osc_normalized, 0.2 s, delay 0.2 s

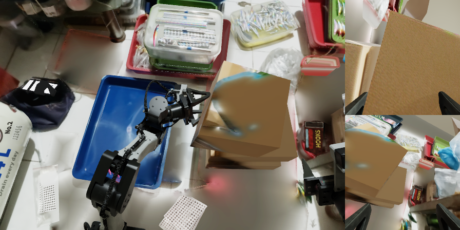R 256 -291 427, 88 5 -47, 24 -91 34, 90. L 465 -27 221, 41 -91 0, 21 10 97, 94. Camera 94 41 950, 39 5 -92, 14 -99 0

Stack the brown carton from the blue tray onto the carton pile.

[0.000, 0.000, 0.000, 0.000, 0.000, 0.000, -0.91, -0.024, -0.135, 0.011, 0.000, -0.012, -0.056, -1.00]
